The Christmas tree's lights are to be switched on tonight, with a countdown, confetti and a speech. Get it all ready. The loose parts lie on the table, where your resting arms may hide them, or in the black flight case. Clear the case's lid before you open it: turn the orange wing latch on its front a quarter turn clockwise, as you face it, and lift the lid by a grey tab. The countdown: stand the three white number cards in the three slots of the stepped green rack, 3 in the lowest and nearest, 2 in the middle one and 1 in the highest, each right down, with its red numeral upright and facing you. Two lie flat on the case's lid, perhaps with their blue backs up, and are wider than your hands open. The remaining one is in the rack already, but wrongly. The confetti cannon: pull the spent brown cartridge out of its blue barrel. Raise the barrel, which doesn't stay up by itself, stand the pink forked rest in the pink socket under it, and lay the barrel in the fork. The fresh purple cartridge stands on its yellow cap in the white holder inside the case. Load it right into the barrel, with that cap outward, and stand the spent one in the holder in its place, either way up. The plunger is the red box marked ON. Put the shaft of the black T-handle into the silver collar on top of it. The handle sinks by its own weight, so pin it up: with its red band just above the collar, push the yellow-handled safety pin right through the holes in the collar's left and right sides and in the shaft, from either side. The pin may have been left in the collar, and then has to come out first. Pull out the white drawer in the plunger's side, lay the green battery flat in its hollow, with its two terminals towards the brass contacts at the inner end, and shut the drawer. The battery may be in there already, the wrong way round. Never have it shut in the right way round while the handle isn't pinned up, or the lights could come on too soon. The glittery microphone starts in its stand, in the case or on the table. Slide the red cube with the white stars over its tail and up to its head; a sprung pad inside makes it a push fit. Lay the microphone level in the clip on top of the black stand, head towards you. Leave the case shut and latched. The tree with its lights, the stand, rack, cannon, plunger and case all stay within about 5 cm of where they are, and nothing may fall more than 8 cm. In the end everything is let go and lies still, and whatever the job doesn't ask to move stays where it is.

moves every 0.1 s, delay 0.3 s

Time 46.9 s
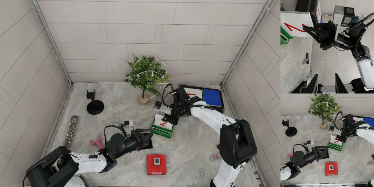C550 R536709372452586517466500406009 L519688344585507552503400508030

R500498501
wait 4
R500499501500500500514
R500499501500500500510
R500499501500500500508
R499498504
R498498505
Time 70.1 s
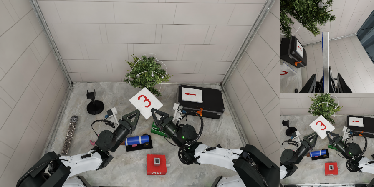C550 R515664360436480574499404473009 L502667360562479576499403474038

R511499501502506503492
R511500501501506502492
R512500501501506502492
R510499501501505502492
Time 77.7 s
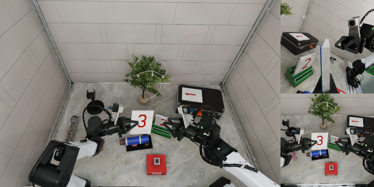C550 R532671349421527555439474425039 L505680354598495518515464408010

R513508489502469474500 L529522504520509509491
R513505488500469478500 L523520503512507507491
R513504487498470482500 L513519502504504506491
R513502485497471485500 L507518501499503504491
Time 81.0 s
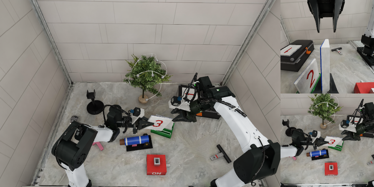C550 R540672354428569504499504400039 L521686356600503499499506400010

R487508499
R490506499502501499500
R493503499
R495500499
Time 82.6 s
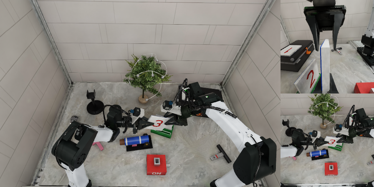C550 R533681354427569503498502400039 L521686356600503499499506400010

hold
hold
hold
R500500500499499500461
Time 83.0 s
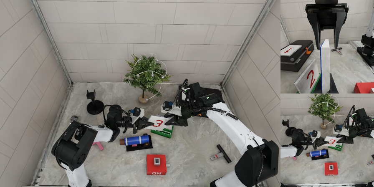C550 R533680353428569505497504400039 L521686356600503499499506400010

R500500500499499500461
R500500500499499500483
R500500500499499500492
R499500500499499500492
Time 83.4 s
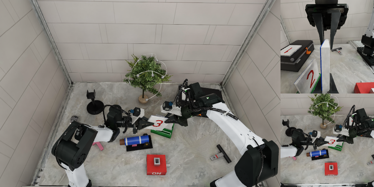C550 R533680353428569505497504400009 L521686356600503499499506400010

R499500501500499501492
hold
hold
hold
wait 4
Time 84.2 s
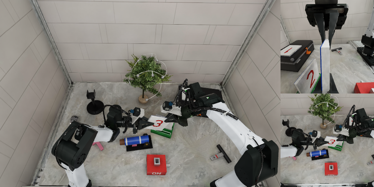C550 R533680354428569505498504400009 L521686356600503499499506400010

L500500499500501500522
L500500498500501500522
L489500497500502500518
L479500497
L467501496
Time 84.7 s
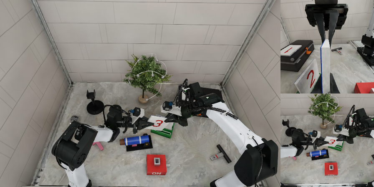C550 R533680354428569504499504400009 L521686356600502499499506400030

L458501496
L463497496501500500500
L471495496502500500500
L483496495
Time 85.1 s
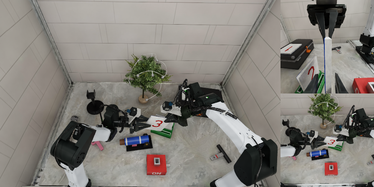C550 R533680353427569503499504400009 L513687357600503499499504400030

L490499494
L495500494
L495501495
L495501495
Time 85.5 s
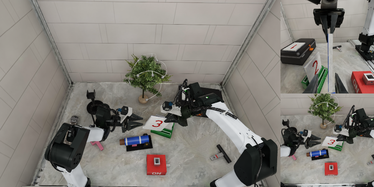C550 R533680353427569503499504400009 L507685358600502499499506400030

L496501497
L498501499
hold
hold
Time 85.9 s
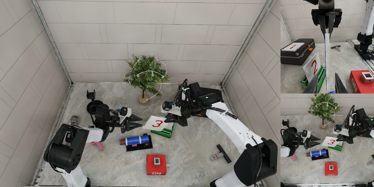C550 R533680353427569503499503400009 L506685357600502499499506400030

hold
hold
hold
hold
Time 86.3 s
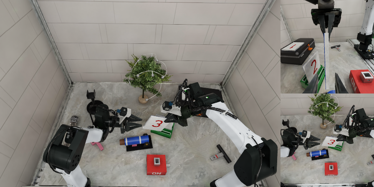C550 R533680353427569503498503400009 L506686357600503499499506400030

R508506502497507492492 L506509496498496500500
R516512505494514484492 L513519492496493501500
R520519510491522475492 L515524490495491501500
R520521514490527469492 L517521493496490501500
R514522515494524470492 L510511501498491500500
R511527515495521471492 L506505506500493500500
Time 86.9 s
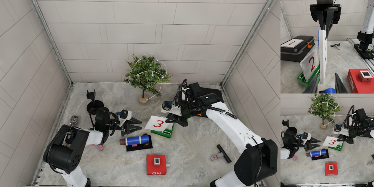C550 R536683354435576506489499401009 L508691353600505501501501400030

R511530516496515478492 L503501508500495499500
R510526521498511485492 L503501505500497499500
R510522524499507491492 L503501503
R508518525500504494492 L503502502
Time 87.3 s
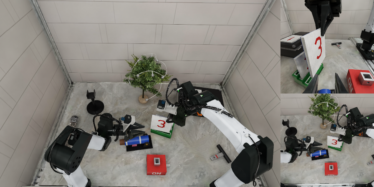C550 R537687356456589511471498404009 L510694352600506508508500400030

R506514522501502496492 L503503501
R505512519502502497492 L502503501
R503510514502501498492
R502511512502500498492
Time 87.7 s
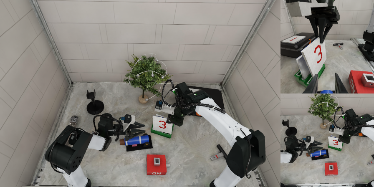C550 R539693360462592510466497406009 L510694353599505509509500400030

R503513510501500497492
R504515508500500497492
R504518506500500496492
R504520505499500496492
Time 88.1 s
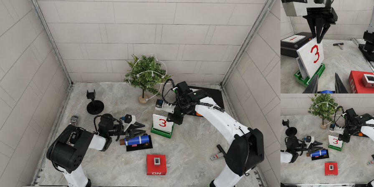C550 R539693362461591513465499406009 L510694353599505509509500400030

R504520504499500496492
R504519505499500496492
R504517505499500496492
R504515505499500496492
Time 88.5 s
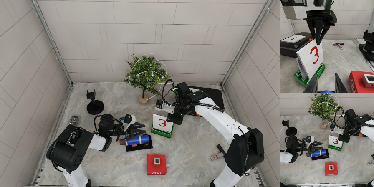C550 R539695362461591513465499406009 L510694353599505509509500400030

R504514505499500496492
R504514504499500496492
R504514504499500496492
R504513503499500497492
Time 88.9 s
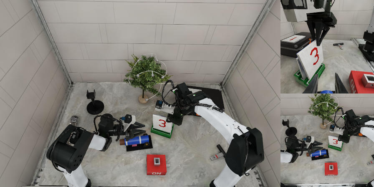C550 R539695363461591513465499406009 L510694353599505509509500400030

R503508502
R502503502
hold
hold
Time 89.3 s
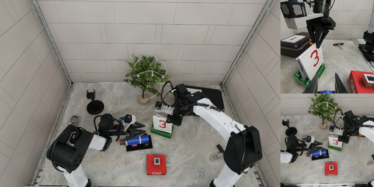C550 R539699363464592512465498406009 L510694353599505509509500400030

hold
hold
hold
R500501500
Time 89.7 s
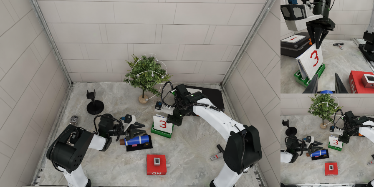C550 R540699364464593513465499406009 L510694353599505509509500400030

R500503501
R500504501
R500506501
R500507500
R499506500
R499506500
R499505500
R499506499
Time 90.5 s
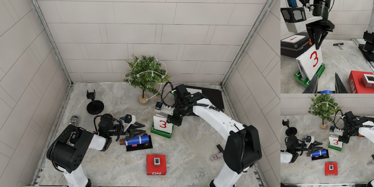C550 R540701364464593512465499406009 L510694353599505509509500400030

R499506499
R499506499
R498506500
R496505500
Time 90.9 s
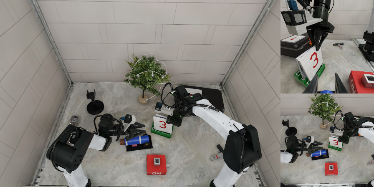C550 R540702364464593512465499406009 L510694353599505509509500400030

R493504500
R491503501
R490502503
R490501503
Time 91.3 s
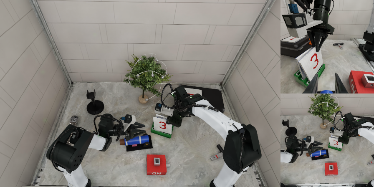C550 R540703364464593512465499406009 L510694353599505509509500400030

R491500503
R493499503502500502492
R495500502
R495502502502500502492
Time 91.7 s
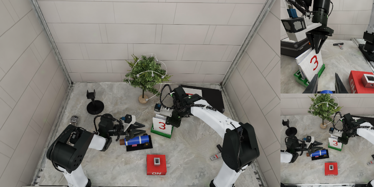C550 R539705364465593511465498406009 L510694353599505509509500400030

R495503502502500502492
R496504502502500503492
R496505502502500503492
R496505502503500504492
R496506501502499505492
R496507501502499506492
R497507502502499506492
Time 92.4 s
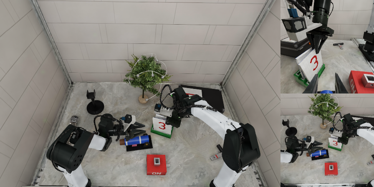C550 R539705364464593513465499406009 L510694353599505509509500400030

R497509501502499506492
R497510501502499505492
R497511501502499505492
R497512501501498505492
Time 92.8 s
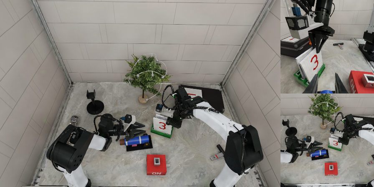C550 R540705364461591515465500406009 L510694353599505509509500400030

R498513501501498505492
R498514501501498505492
R499516500501498504492
R501517499500499503492
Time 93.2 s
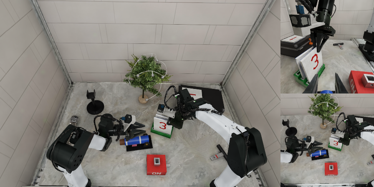C550 R541704364457589516464500407009 L510694353599505509509500400030

R500518499
R499518499
R498518499
R498518499
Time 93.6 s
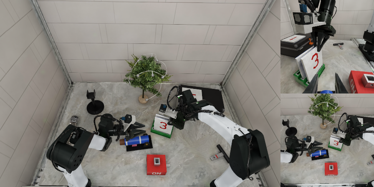C550 R542704363454587518464500407009 L510694353599505509509500400030

R498518499
R498518499
R498518499
R498518499
R498518499
R498518499
R498518499
R498518499
R498518499
R499513498
R501509496
R501503497
R501497497498500499492
R501493498
R502488498
R500487499499500498492
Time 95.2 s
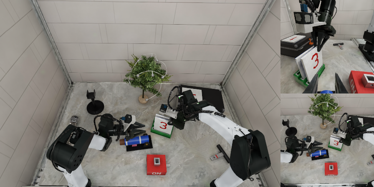C550 R542704364453586519464501407009 L510694353599505509509500400030

R499488499
R498490500500500497492
R497491500499500497492
R497491500499500497492
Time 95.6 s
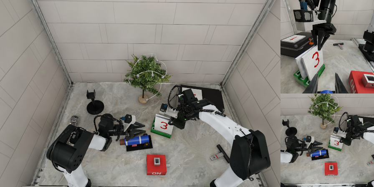C550 R543702363455587517464500407009 L510694353599505509509500400030

R495491499499499497492
R495491498499499497492
R494491498499499497492
R495491498499499497492
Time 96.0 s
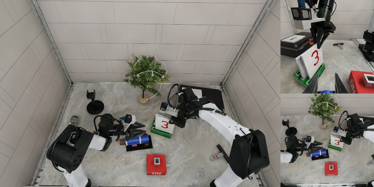C550 R543701364457589517463500407009 L510694353599505509509500400030

R495491498498499496492
R495491498498499496492
R495491498499499497492
R495492497499500497492
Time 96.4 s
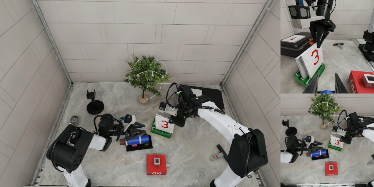C550 R543700364460590515464500407009 L510694353599505509509500400030

R496492496498500497492
R495492498499500497492
R495492498499500497492
R494492498
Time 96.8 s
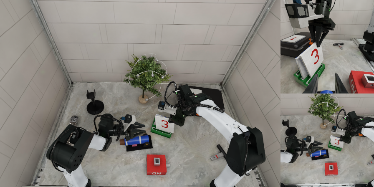C550 R542699364463592514465500406009 L510694353599505509509500400030

R493492499499500498492
R494494500
R494497500
R495499499
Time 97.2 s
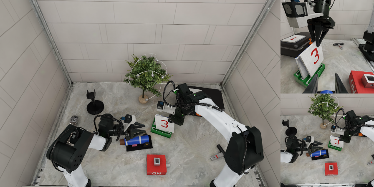C550 R542698364465593513465500406009 L510694353599505509509500400030

R495500499
R496501498
R496503497
R496503497
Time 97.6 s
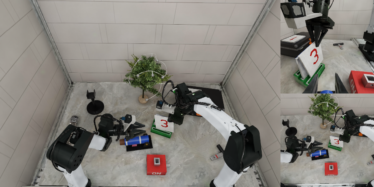C550 R542698364466593513465500406009 L510694353599505509509500400030

R496503497
R496500497
R496500497
R496500497
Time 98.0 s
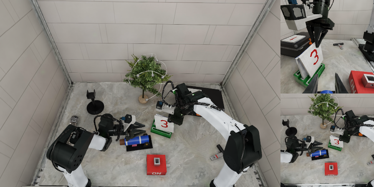C550 R542699364466593513465500406009 L510694353599505509509500400030

R496500497
R496499497
R498499498
hold
hold
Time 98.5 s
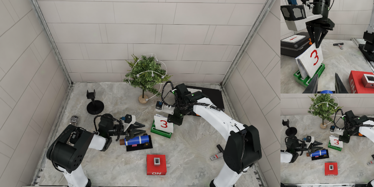C550 R541699364466593513465500406009 L510694353599505509509500400030

hold
R500501501
R499503502
R499503502
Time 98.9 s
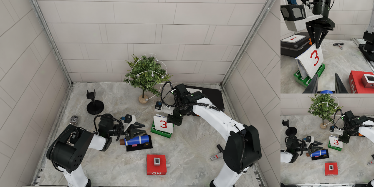C550 R540699364466593513465500406009 L510694353599505509509500400030

R499503502
R499503501
R499503501
R499502501
R499502500
hold
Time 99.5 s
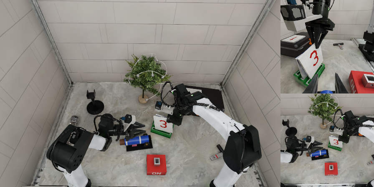C550 R540699364466593513465500406009 L510694353599505509509500400030

hold
hold
hold
hold
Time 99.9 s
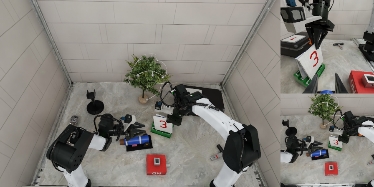C550 R540700364466593513465500406009 L510694353599505509509500400030

R500501501
R500503502
R500504502
R501505501
R501505500
R501505500
R500505501
R500505501
R498504501
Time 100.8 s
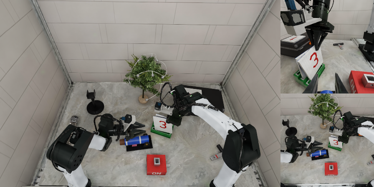C550 R540702364466593512465500406009 L510694353599505509509500400030

R495503502
R492502503
R491501504
R491499505
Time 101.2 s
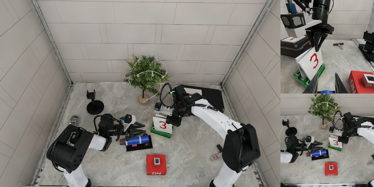C550 R540703365466593512465500406009 L510694353599505509509500400030

R491496505
R493495505502500502492
R495495504502500503492
R497496504502500503492
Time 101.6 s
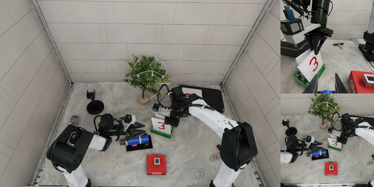C550 R538705365467594512465499406009 L510694353599505509509500400030

R499498503502500503492
R499499503502499503492
R499500502502499504492
R500499502502499504492
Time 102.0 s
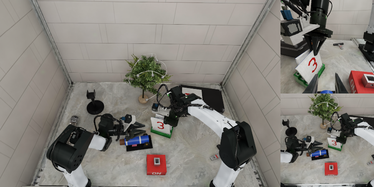C550 R537705365467594512465500407009 L510694353599505509509500400030

R500500502502499505492
R500500501502499506492
R500500501502499506492
R500501501503499507492
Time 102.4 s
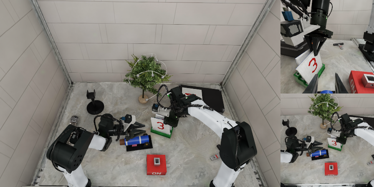C550 R537706365466593513465500406009 L510694353599505509509500400030

R501501501503499507492
R501501501503499507492
R501500501502498506492
R501500500502498506492
